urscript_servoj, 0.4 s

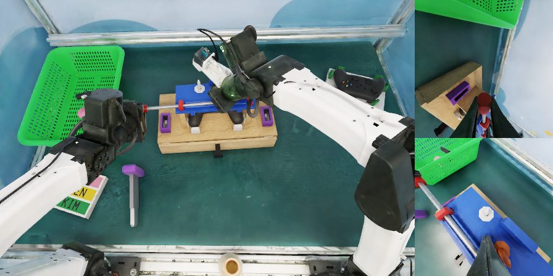R joints 35 114 97 -34 -10 -13, 419 23 162, 41 50 -76, 78 -62 1, 0. L joints -17 76 43 -3 -8 -103, 377 215 156, 81 -10 -58, 58 5 81, 19. Camera 2 6 708, 47 5 -88, 2 -100 -5
servoj([0.6072, 1.9938, 1.6951, -0.5869, -0.1817, -0.2269]) # right
rq_move(255) # right
servoj([-0.3002, 1.3181, 0.7475, -0.0549, -0.1389, -1.7950]) # left
rq_move(202) # left

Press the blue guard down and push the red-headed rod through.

servoj([0.6092, 1.9999, 1.6894, -0.6199, -0.1834, -0.2317]) # right
servoj([-0.4484, 1.4031, 0.8199, -0.0391, -0.2247, -1.8900]) # left
rq_move(236) # left
